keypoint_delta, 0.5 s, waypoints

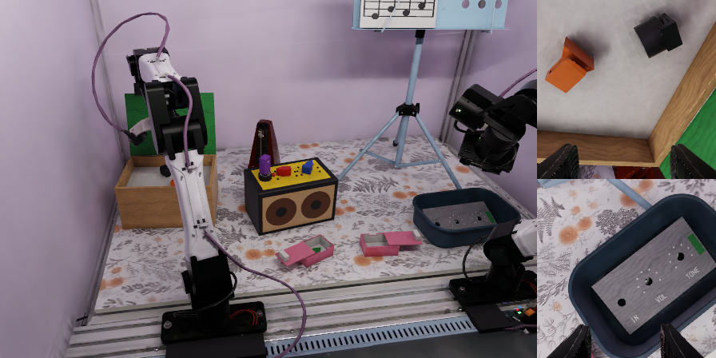R 461 454 815, 16 75 64, 90 15 -40, 33. L -238 496 969, 13 97 22, -36 -16 92, 46. Camera 688, 0 52 85, 100 -1 0

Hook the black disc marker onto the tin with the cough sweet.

R500500500496499502504501498 L446537526490511471532489508
